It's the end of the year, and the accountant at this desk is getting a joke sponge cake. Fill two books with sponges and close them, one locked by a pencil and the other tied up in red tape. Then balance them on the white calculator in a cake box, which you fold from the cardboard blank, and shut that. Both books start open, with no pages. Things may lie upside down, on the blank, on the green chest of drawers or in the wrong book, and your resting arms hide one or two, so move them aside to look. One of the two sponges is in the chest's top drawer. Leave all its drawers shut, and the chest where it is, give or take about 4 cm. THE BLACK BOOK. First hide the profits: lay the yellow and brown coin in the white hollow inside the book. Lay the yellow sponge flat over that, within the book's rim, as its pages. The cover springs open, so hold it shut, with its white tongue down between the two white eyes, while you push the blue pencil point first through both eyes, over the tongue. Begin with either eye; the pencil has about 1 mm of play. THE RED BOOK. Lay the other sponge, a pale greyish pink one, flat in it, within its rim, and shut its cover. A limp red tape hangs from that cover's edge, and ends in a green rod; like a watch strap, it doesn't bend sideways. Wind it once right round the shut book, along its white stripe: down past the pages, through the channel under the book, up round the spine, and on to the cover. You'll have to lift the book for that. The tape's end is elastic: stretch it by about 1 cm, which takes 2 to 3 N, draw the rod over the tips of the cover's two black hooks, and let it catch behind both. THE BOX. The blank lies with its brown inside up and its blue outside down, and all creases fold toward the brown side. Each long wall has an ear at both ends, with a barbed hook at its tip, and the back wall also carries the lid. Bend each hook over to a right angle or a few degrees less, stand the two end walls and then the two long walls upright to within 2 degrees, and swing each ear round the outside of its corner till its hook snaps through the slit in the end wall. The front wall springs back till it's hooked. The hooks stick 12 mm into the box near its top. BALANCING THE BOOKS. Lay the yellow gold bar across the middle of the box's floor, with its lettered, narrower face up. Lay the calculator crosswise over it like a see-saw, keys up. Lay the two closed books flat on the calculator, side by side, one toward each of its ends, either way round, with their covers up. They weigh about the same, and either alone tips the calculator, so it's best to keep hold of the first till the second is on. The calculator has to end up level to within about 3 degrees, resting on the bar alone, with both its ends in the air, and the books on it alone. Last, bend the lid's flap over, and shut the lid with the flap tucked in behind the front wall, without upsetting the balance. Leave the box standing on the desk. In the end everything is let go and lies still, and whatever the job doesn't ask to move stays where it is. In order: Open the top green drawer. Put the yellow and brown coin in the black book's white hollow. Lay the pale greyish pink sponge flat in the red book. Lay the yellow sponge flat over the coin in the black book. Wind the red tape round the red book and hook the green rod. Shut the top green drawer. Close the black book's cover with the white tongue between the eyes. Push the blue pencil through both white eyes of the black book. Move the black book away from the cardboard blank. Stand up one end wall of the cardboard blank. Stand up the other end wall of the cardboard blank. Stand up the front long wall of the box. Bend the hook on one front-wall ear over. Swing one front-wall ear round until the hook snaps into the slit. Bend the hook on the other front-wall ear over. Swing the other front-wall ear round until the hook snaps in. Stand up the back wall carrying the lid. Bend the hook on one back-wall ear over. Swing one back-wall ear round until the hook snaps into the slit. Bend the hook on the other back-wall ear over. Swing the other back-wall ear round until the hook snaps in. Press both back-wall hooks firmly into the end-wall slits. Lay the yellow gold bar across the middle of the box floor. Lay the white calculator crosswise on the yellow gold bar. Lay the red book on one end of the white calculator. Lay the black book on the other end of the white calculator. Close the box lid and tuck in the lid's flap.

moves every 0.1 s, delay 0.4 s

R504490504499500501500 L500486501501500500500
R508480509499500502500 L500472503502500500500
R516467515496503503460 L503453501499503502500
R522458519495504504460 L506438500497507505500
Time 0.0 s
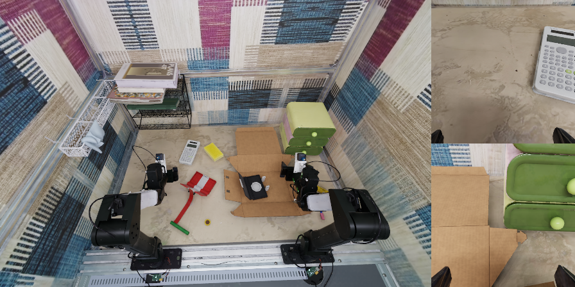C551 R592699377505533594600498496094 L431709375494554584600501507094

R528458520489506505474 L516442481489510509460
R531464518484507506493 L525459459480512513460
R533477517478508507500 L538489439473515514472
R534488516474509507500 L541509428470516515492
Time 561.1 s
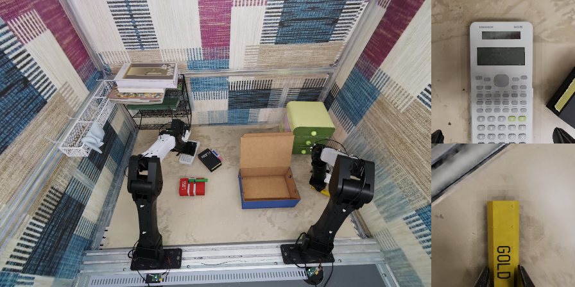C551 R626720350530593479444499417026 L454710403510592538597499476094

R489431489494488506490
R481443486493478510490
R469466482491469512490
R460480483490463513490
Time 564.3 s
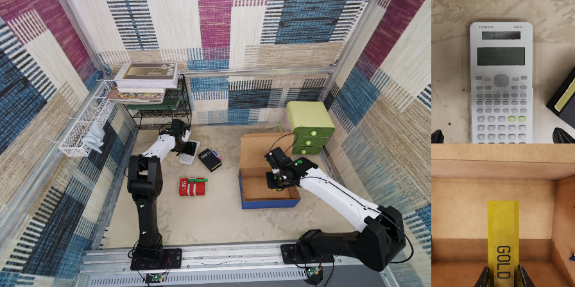C551 R561690345502595531600497504026 L454710403510592538597499476094

R489495513505500504490
R490495512504500504490
R490495512504500503490
R491495511504500503490
R491495511504500503490
R491495511504500503490
R490495511504500503490
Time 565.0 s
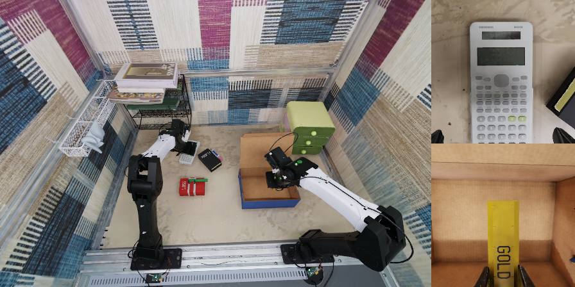C551 R561690345501595531600497504026 L454710403510592538597499476094

R491495511504500503490
R491496511503500503490
R492496510503500503490
R493496509503500503490
R493496509503500503490
R493496509503500503490
R493496509502500503490
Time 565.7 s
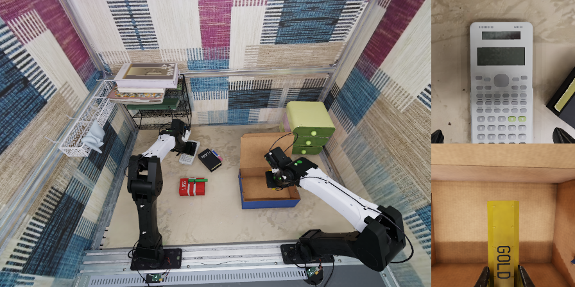C551 R560690346501595532600498504026 L454710403510592538597499476094

R493496508502500502490
R493496508502500502490
R493496508502500502490
R493496508502500502490
R493496508502500502490
R494497507502500502490
R496498505502500502490
R498499503
R498499502
R498499501
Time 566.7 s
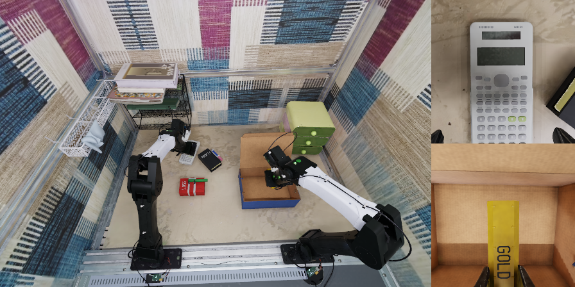C551 R559689347500594533600498504026 L454710403510592538597499476094

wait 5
R498514500
R497529498501502501490
R499532497
R501539494499502498490
R501540497
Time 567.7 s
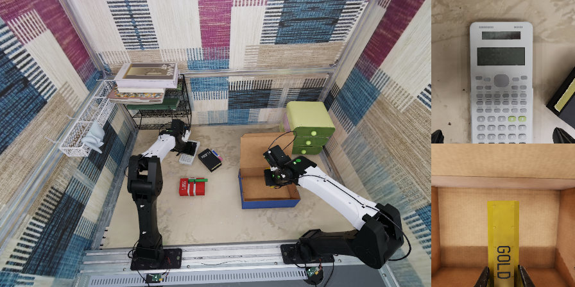C551 R558689348499594534600499504026 L454710403510592538597499476094

R501533499
R503536498500502497490
R503535499501502498490
R503529499502502498490
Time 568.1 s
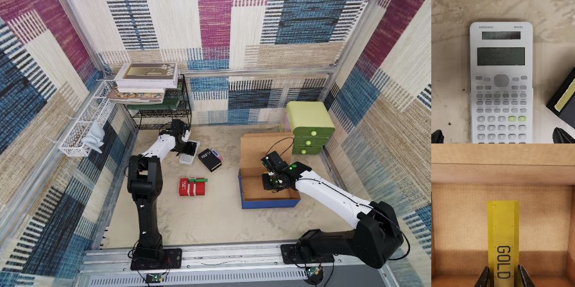C551 R557698347498594534600500504026 L454710403510592538597499476094

R505530497501502498490
R505527500501502498490
R505523500501502498490
R506523499501501497490
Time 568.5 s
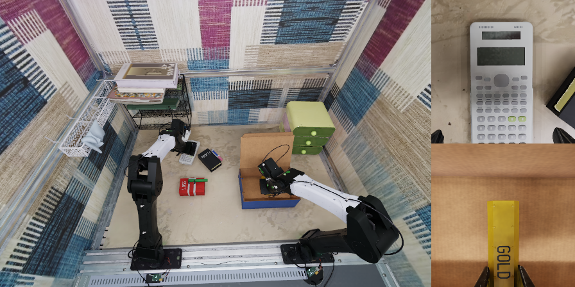C551 R556708346498594533600500503026 L454710403510592538597499476094

R507521499501501497490
R507517499501501497490
R508517498500501497490
R508516498500501497490
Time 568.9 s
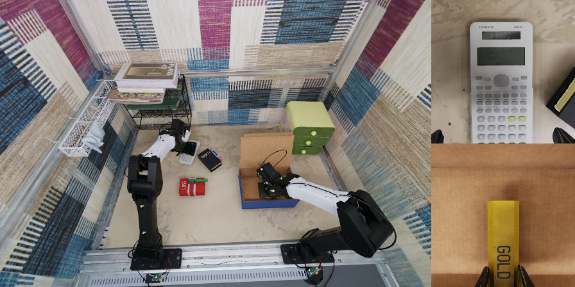C551 R556714346498594534600501503026 L454710403510592538597499476094

R509517498499501496490
R510517497499501496490
R511514496499501496490
R511511495499501496490
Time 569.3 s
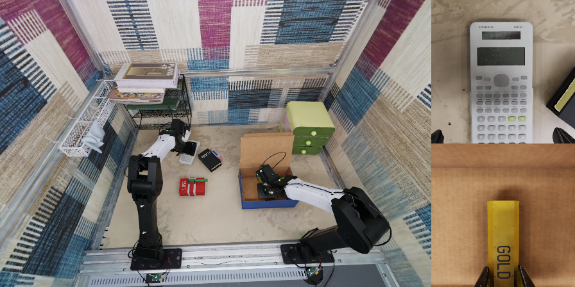C551 R555718347498594535600502503026 L454710403510592538597499476094

R509506495499500497490
R508503495499500498490
R508503495
R508503495
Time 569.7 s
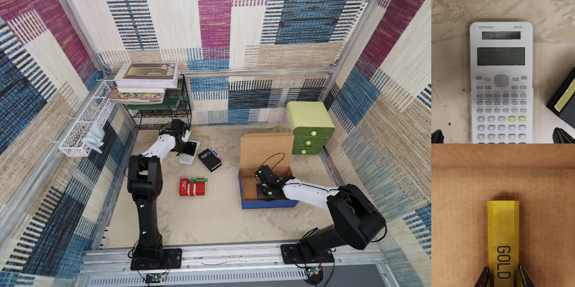C551 R555720347497593535600502503026 L454710403510592538597499476094

R508503495
R509504495
R508503495
R507503495
R507503495
R507504495
R507504494
R507503495
R507503495
R507503495
R507504494
R509505493498499497490
R510506491498499496490
R510506491498499497490
R510506491498500497490
R510506491497500497490
R507504494498501497490
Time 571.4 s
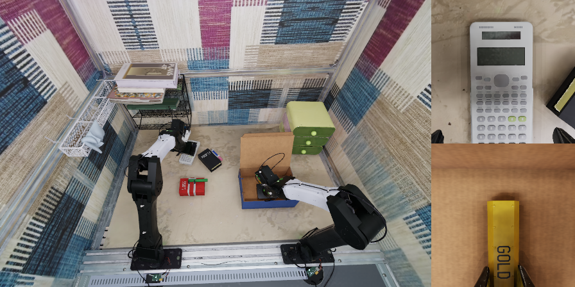C551 R555720347497593536600502504026 L454710403510592538597499476094

R505503495498501498490
R505503496
R506503496
R505503496
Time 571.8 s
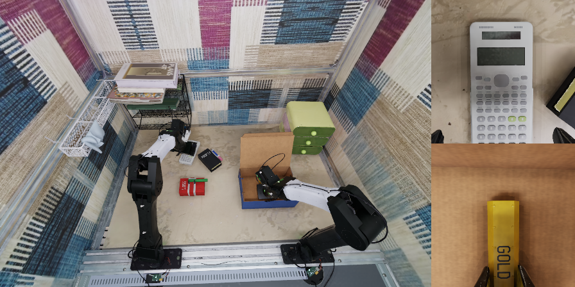C551 R555720347497593536600501504026 L454710403510592538597499476094

R505503496
R505503496
R505503496
R505503496
R505503496
R505503496
R505503496
R505503496
R505502496
R504502496
R504502496
R504502497
R503502497
R503502497
R503502497
R503502497
R503502497
R503502497
R503502497
R502502497
R502502497
R502502497
R502502497
R502502497
R502502497
R502502497
R502502497
R502502498
R503504498499502500490
R504506498499503500490
R505508497499503499490
R506511496498503499490
R506512496498503499490
R505511496498502499490
R505511495498502498490
R504509496498501499490
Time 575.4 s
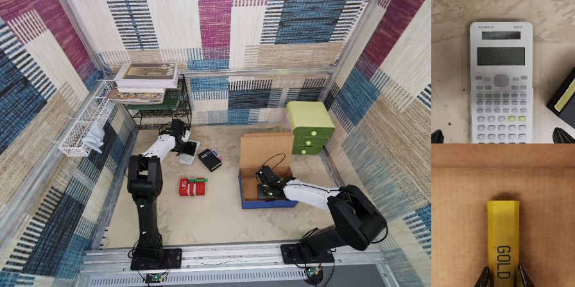C551 R556720347498593536600501503026 L454710403510592538597499476094

R503506496498500499490
R503506496
R503506496
R503506496
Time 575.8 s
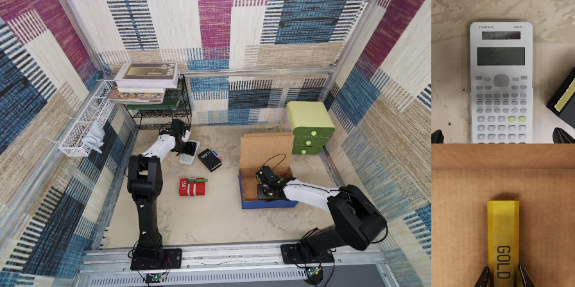C551 R556720347498593537600501502026 L454710403510592538597499476094

R503506496
R502506496
R502506496
R502506496
R502506496
R502506496
R502506496
R502506496
R502506496
R502506497
R502506496498499499517
R502506496498500499517
R502505497498499499516
R499503499
R498503499
R498503499
R497486499500499501500
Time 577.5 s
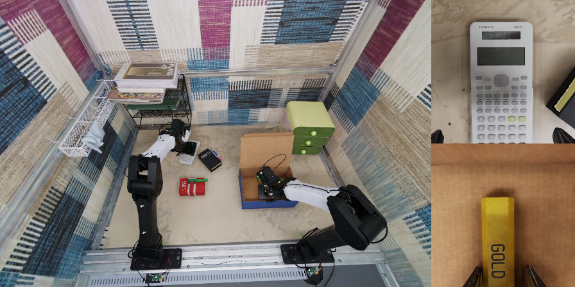C551 R557721347499593536600500501041 L454710403510592538597499476094

R496469500
R496456500
R493445504503499503500
R491440507505499504500
R491441505505499503500
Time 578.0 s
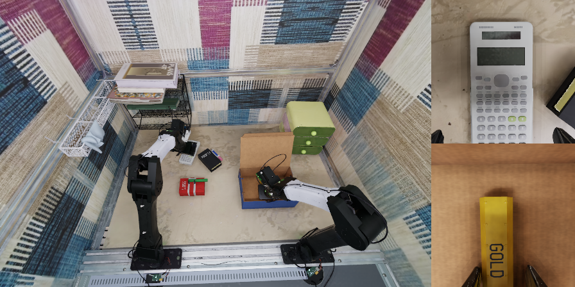C551 R558721346500594534600499500042 L454710403510592538597499476094

R492441504504499503500
R493440503504499503500
R493454503504498503500
R493468502505498503500
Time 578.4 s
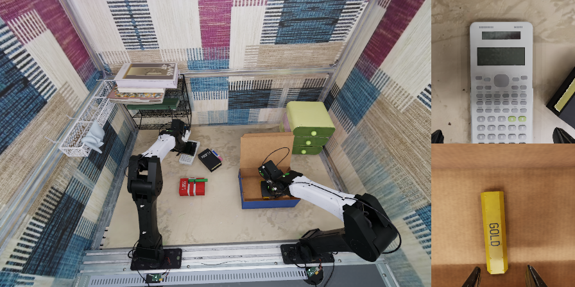C551 R559708345502595532600498500042 L454710403510592538597499476094

R493485502504498503500
R491490505504498503500
R489491508505498504500
R489490509505498504500
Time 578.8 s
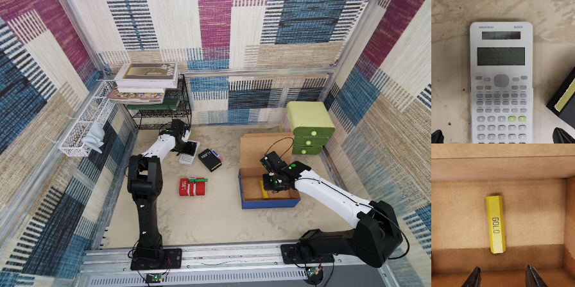C551 R559696345502595532600498499042 L454710403510592538597499476094

R489490509506498504500
R489490509506498504500
R489490509506498504500
R489490509506498504500
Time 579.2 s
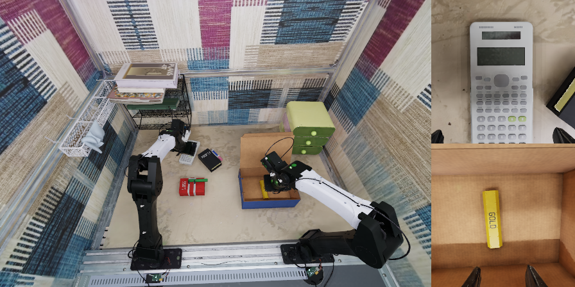C551 R560696344504595530600497499042 L454710403510592538597499476094

R489490509506498504500
R489490509505498504500
R491491508505498503500
R493492506504499503500
R494492506503499503500
R495492505503499502500
R495492505503499502500
R495492505503499502500
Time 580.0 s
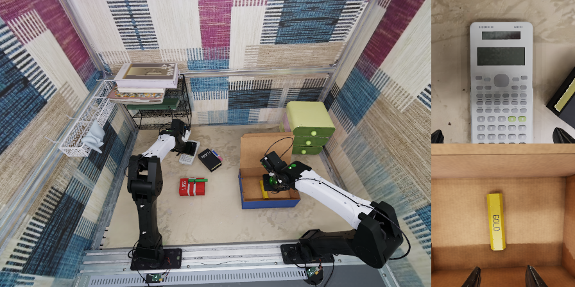C551 R558695345502595532600498500042 L454710403510592538597499476094

R495492505503499502500
R495492505503499502500
R495492505503499502500
R496492505503499502500
R497494504502499502500
R498496502
R499497501
R499497501
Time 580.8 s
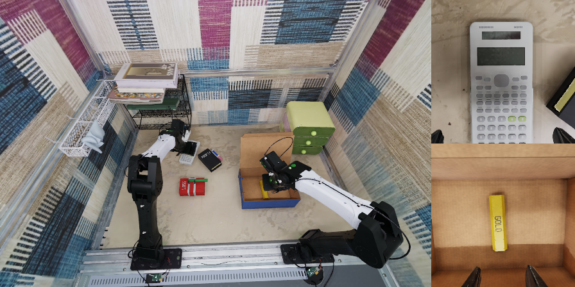C551 R558695345501594533600498500042 L454710403510592538597499476094

R499497501
R499497501
R499497501
R499497501
R499498500
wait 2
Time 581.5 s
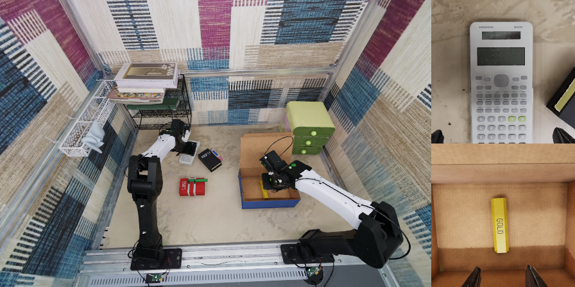C551 R557694346501594534600499501042 L454710403510592538597499476094

hold
L501513501499500500500
L501524502498500501500
L501532503
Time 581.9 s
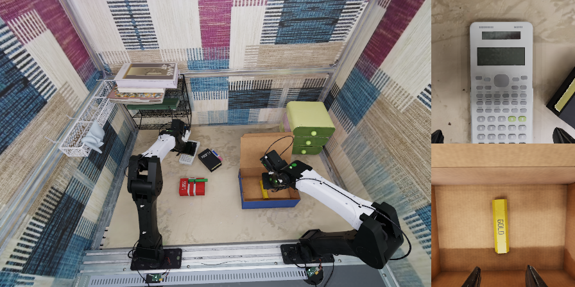C551 R557693346500594535600500501042 L454710403510592538597499476094

L501537502497499501500
L500534502497498501500
L500525504
L501517504
L501512503
L501509501
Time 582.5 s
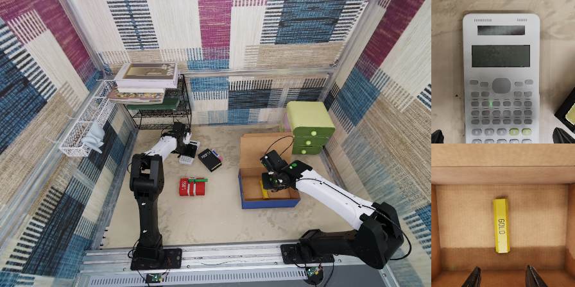C551 R557693346499594534600500501042 L454717403510593537597499476094

L501500501501500500500
L501492502502500500500
L501493501
L501493501
